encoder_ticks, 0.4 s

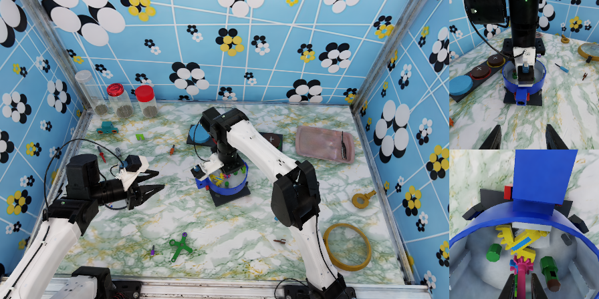R joints 38 131 125 -83 0 -83, 359 -33 102, 1 0 -100, 86 51 1, 16. L joints -3 54 37 -16 54 29, 255 156 215, 44 -83 -34, -88 -47 1, 42. Camera -93 -31 884, 56 1 -83, 2 -100 1
2476,3541,3469,1108,2053,1098,16,2016,2667,2468,1864,2661,2373,42

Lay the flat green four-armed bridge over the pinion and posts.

2476,3536,3472,1101,2053,1103,14,2016,2667,2468,1864,2661,2373,43
